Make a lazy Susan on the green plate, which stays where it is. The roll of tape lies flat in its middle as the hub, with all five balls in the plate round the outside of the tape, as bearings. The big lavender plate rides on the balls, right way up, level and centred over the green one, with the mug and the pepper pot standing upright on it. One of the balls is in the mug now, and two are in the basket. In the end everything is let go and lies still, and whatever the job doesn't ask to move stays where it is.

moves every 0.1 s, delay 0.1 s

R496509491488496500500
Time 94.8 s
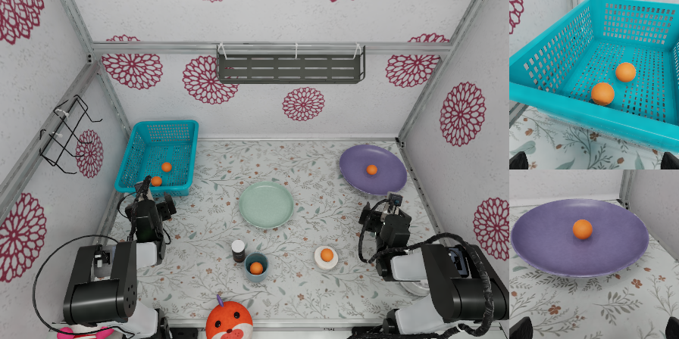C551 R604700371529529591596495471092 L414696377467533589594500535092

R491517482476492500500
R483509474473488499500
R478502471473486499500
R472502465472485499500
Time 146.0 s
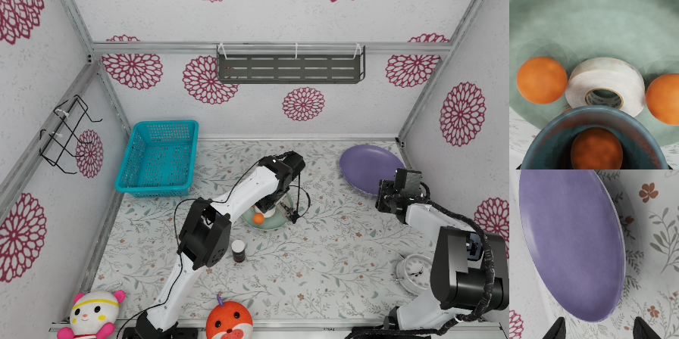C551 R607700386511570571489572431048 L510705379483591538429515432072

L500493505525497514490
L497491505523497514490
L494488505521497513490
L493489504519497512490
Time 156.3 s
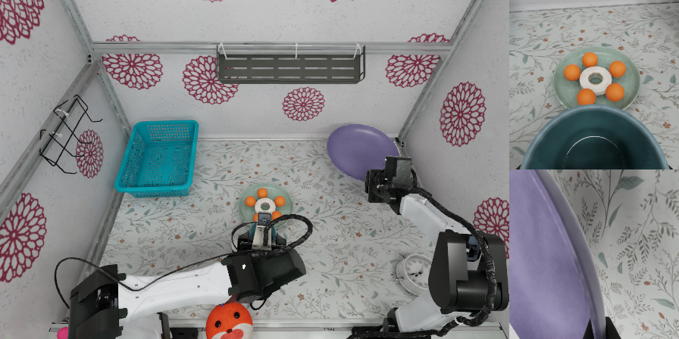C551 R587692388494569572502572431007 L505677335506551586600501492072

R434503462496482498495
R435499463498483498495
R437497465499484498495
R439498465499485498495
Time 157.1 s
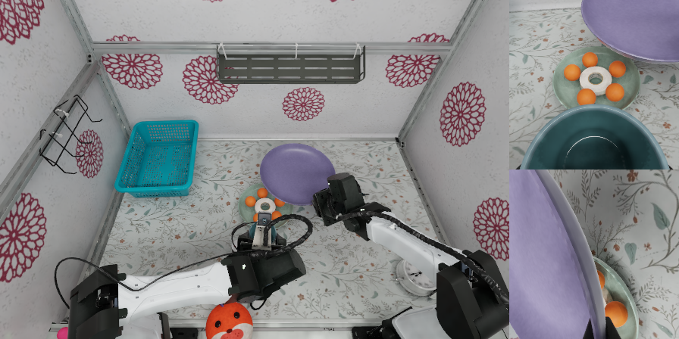C551 R541692367467572561533569436007 L505677335506551586600501492072

R438501474503484501495
R458515483502488500495
R478528491500493498495
R494522499500497499495
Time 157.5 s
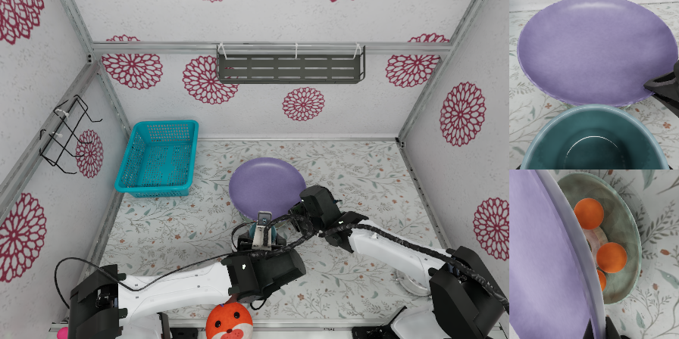C551 R524696359457573554544569442007 L505677335506551586600501492072

R501514500
R501504501
hold
hold
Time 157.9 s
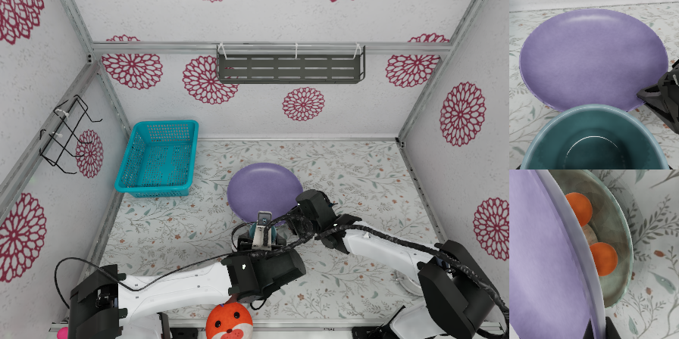C551 R524699359458573553544568441007 L505677335506551586600501492072

hold
R501502500
R501502500
hold
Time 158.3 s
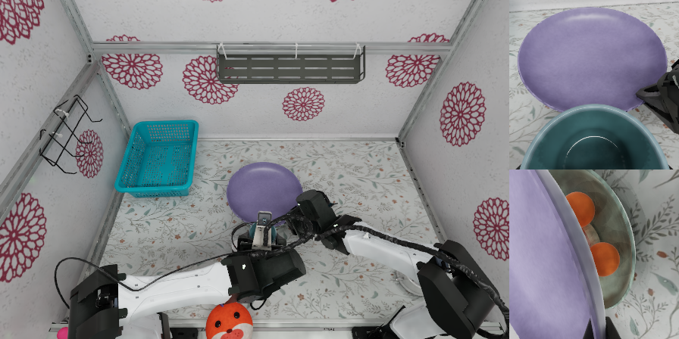C551 R524699359457573553545568442007 L505677335506551586600501492072

hold
hold
hold
hold
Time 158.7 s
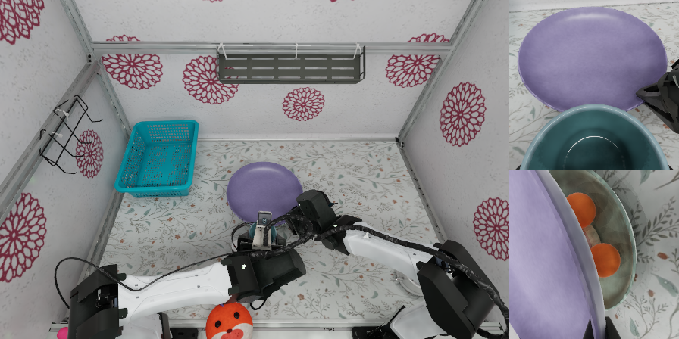C551 R524699359457573554545569443007 L505677335506551586600501492072

hold
R502506499499500498495
R503511500497500497495
R504515501497500497495
R504517502497500498495
R503516500
R501515499499500499495
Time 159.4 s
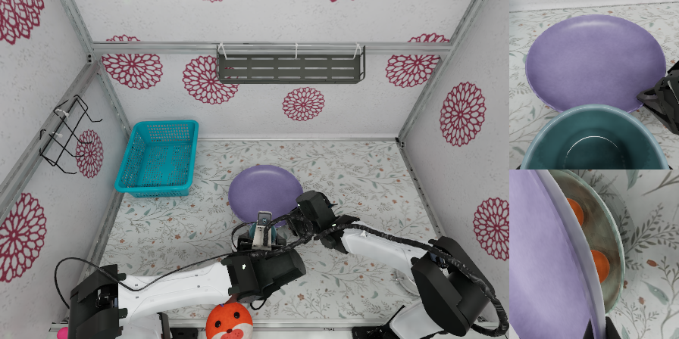C551 R526704359459575552546566441007 L505677335506551586600501492072

R500510499
R499505500
R498501500
R499502500
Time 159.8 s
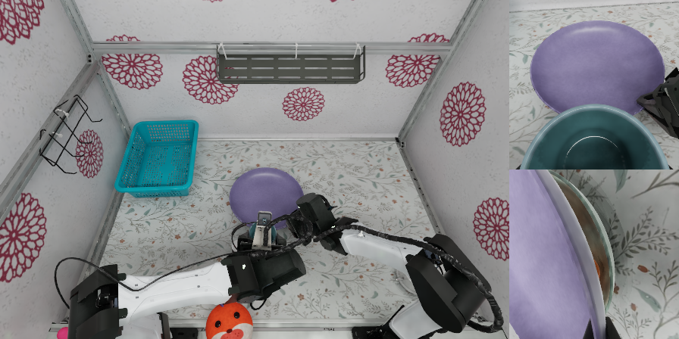C551 R526706359459575552546566441007 L505677335506551586600501492072

R499502499
R499502499
R499501499499500499525
R499501499499500499525
R500502499499500499519
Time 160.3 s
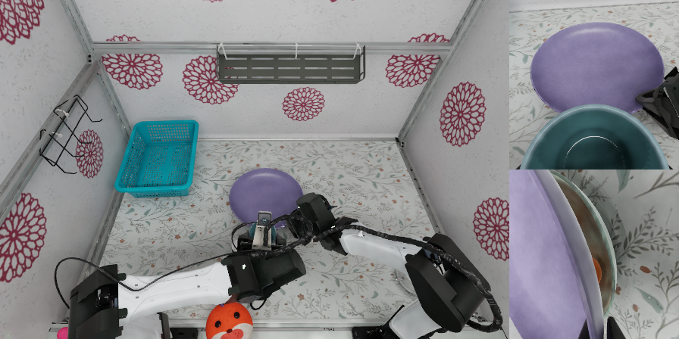C551 R525705360458574552546567442030 L505677335506551586600501492072

R502503498
R503504498
R503504497
R509501489496499496500
R515497481495498494500
R521485473498492490500
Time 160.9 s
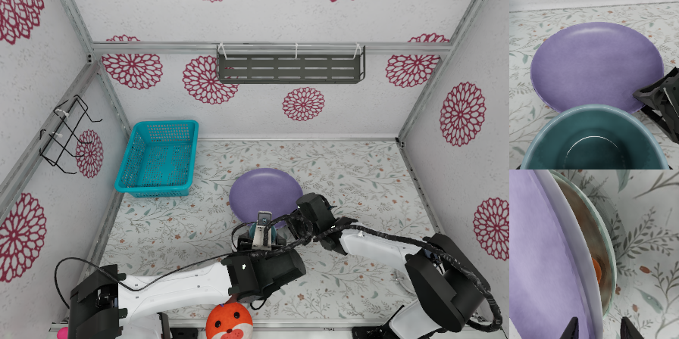C551 R527707358460577550548564440030 L505677335506551586600501492072

R524472468502486488500
R528465463508478484500
R533468459510472480500
R535476459511469477500
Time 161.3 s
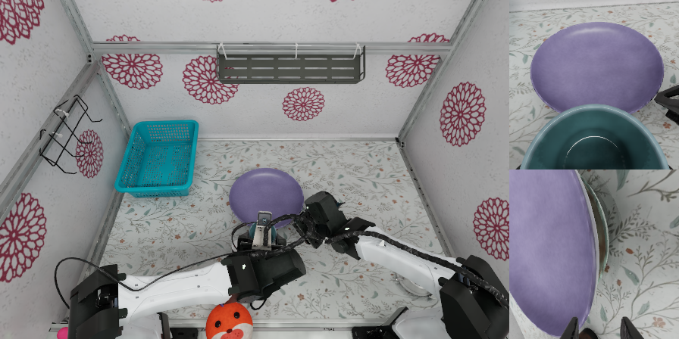C551 R532693350460576551563564456030 L505677335506551586600501492072

R536485459510468475500
R535490461509469476500
R533491462509470477500
R526489470507478484500
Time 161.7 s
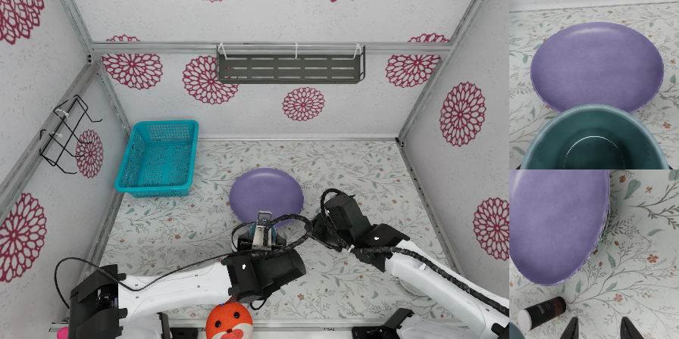C551 R541684341460576551584553486030 L505677335506551586600501492072

R519488478506485490500
R511495486503491494500
R507498492501495497500
R504500495500497499500
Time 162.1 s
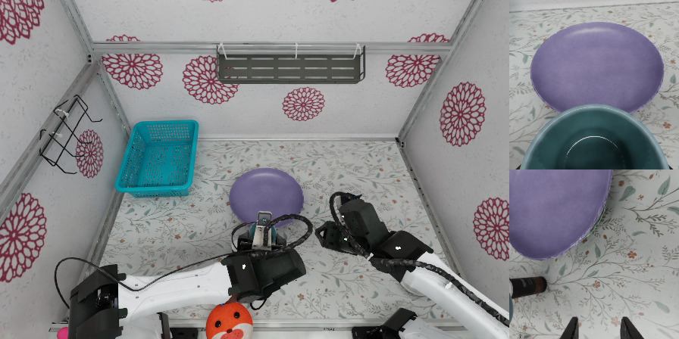C551 R545681337461576551589546500030 L505677335506551586600501492072

R503499496
R502499496
R501499496
R501499497
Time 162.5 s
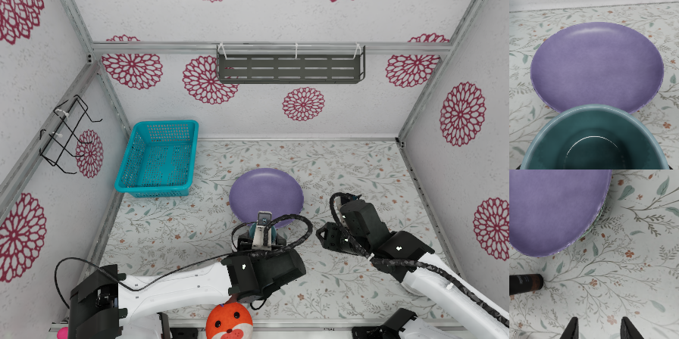C551 R545680337461577551589545501030 L505677335506551586600501492072

R501500498
R501501498
R500502499
hold
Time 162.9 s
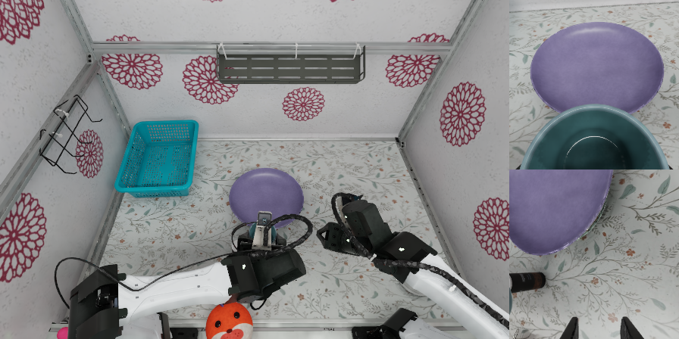C551 R546680336460576551589546501030 L505677335506551586600501492072

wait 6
L507499514498503500490
L515499527497507500490
L518500548495507499490
L522498562495507498490
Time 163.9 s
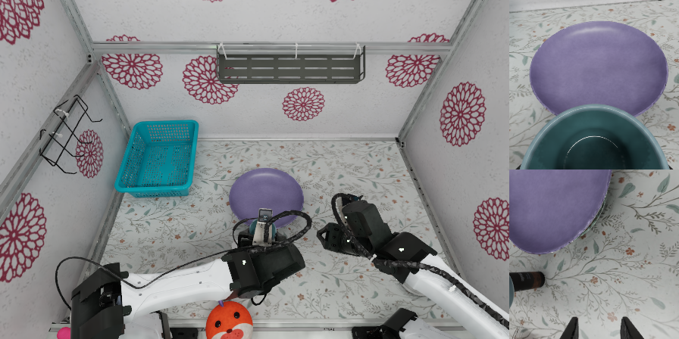C551 R546681336460577550589546501030 L504679342505554584599505491072

L524494569495506497490
L525492569496507496490
L525491569496507495490
L523491570496506495490
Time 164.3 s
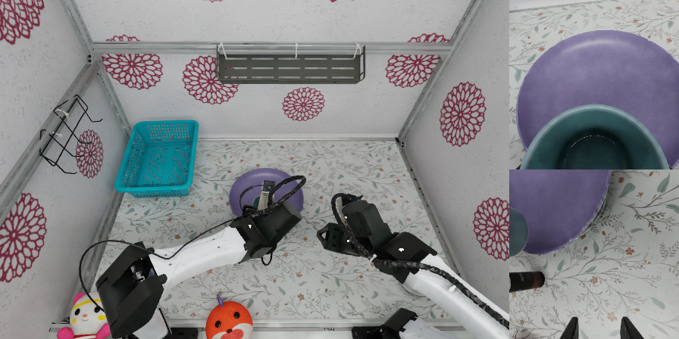C551 R546681336460577550589546501030 L507682364502559580600507493072

L524492570498505493490
L523494569500504492490
L519507549501504493490
L516517532502504493490
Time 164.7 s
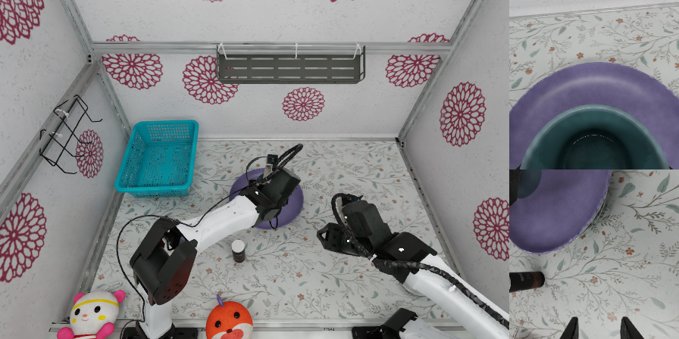C551 R546681336460577550589546501030 L510684384501562578600505495072

L513517515502504493490
L512514509503504494490
L508513506502503495490
L507513506501503496490
